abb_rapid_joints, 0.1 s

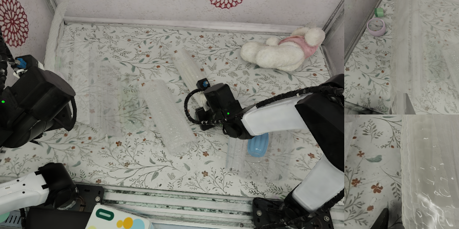R joints 40 100 37 13 7 9, 308 -68 21, 58 32 -75, 49 -87 1, 36. L joints -46 39 57 -84 -36 -57, 151 290 242, 67 17 -73, 30 -95 5, 5. Camera -121 3 692, 52 4 -85, 8 -100 0
T_ROB_R: MoveAbsJ [40.1,100.2,37.1,13.1,6.9,8.8], vmax, fine, tool0;
T_ROB_R: g_MoveTo 35.7;
T_ROB_L: MoveAbsJ [-46.3,39.1,57.0,-83.7,-36.3,-57.1], vmax, fine, tool0;
T_ROB_L: g_MoveTo 4.9;

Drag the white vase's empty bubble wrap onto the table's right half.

T_ROB_R: MoveAbsJ [39.8,100.4,38.6,13.3,6.9,7.9], vmax, fine, tool0;
T_ROB_R: g_MoveTo 35.0;
T_ROB_L: g_MoveTo 0.0;
